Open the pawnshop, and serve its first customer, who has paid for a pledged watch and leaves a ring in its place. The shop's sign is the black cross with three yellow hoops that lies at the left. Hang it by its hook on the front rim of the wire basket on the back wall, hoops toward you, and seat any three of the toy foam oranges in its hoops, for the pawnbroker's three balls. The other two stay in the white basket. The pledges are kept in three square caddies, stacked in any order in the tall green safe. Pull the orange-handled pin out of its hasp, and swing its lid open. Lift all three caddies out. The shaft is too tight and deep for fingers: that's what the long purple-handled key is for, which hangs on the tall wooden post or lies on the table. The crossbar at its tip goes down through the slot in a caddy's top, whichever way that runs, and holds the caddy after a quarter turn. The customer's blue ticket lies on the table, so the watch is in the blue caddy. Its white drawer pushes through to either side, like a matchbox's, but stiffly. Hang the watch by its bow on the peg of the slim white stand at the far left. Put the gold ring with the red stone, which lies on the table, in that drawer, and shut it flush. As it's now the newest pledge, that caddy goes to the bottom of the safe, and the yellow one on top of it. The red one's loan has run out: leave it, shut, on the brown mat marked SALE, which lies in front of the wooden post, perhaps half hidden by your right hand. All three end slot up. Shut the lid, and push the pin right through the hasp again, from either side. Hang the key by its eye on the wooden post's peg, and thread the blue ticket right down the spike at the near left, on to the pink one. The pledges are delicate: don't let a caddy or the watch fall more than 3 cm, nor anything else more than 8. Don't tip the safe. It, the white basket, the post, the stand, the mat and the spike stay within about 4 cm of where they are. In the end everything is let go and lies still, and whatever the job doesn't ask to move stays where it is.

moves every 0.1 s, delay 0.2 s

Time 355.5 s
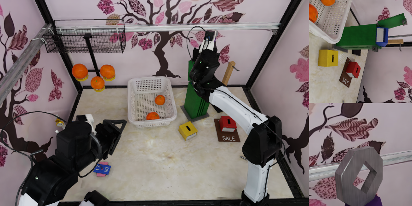C549 R559598425543482588590498456024 L471623335547542578538411525061

R502489497504500502490
R503492498503500502490
R503495499
R503495499
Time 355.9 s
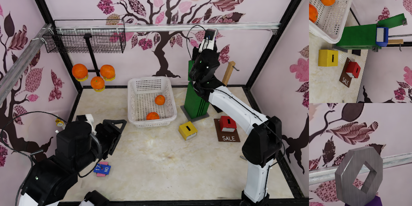C549 R559597424543480588590499456024 L471623335547542578538411525061

R503495499
R503495499
R503496499
R503496499
R502497500
R502497500
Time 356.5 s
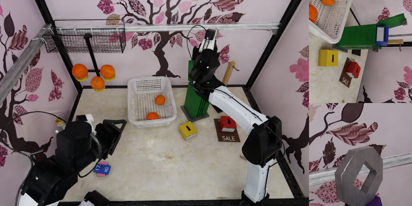C549 R559597424543480588590501456024 L471623335547542578538411525061

R502497500
R502498500
R502498500
R501499500
